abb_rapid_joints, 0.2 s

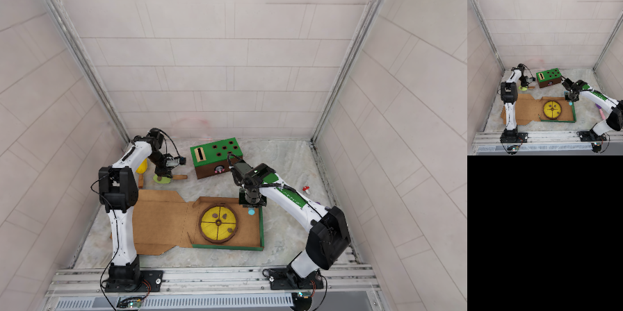R joints 37 90 78 -73 4 41, 241 -142 148, 11 -1 -99, 8 100 0, 23. L joints -2 130 112 -65 14 85, 470 244 63, 10 -25 -96, 99 3 10, 55. Camera -122 -58 893, 64 -2 -77, -2 -100 1
T_ROB_R: MoveAbsJ [36.7,89.9,77.8,-73.2,4.0,40.7], vmax, fine, tool0;
T_ROB_R: g_MoveTo 23.4;
T_ROB_L: MoveAbsJ [-1.9,130.2,112.4,-65.3,14.0,84.8], vmax, fine, tool0;
T_ROB_L: g_MoveTo 55.4;

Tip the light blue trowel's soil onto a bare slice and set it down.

T_ROB_R: MoveAbsJ [26.6,88.5,73.8,-60.7,6.8,26.1], vmax, fine, tool0;
T_ROB_R: g_MoveTo 0.0;
T_ROB_L: g_MoveTo 56.4;
